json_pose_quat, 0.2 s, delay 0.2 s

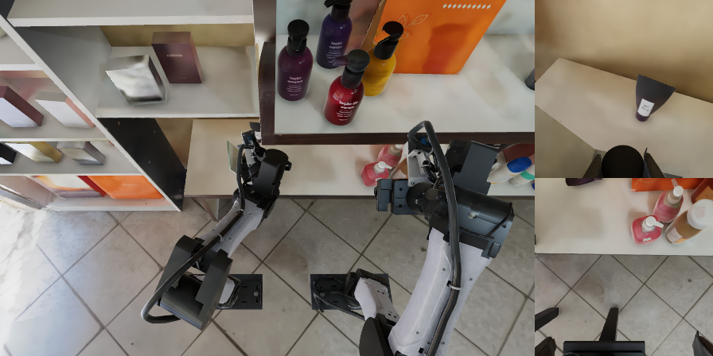R 196 -225 319, 47 0 -88, 1 -100 1, 92. L 381 103 152, 85 24 -46, 31 -95 8, 27. Camera -21 49 920, 38 1 -92, 0 -100 -1
{"right": {"position": [0.196, -0.225, 0.319], "rotation": [0.004, 0.970, 0.006, 0.242], "gripper": 0.092}, "left": {"position": [0.381, 0.103, 0.152], "rotation": [0.049, -0.840, -0.156, -0.518], "gripper": 0.027}}

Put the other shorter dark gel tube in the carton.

{"left": {"position": [0.383, 0.095, 0.106], "rotation": [0.101, -0.865, -0.104, -0.481], "gripper": 0.017}}
